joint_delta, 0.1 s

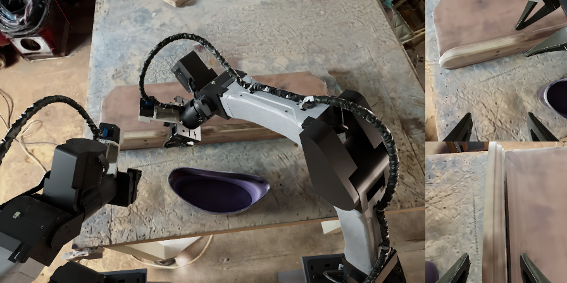R joints 39 123 93 -32 -32 -42, 336 112 76, -2 66 -75, 100 0 -3, 57. L joints -25 48 37 -43 -7 -9, 224 196 133, 58 -15 -80, -24 -97 1, 62. Camera 5 7 705, 43 0 -90, -7 -100 -3

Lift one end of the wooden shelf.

R500500500500501500496 L500500500500500500499
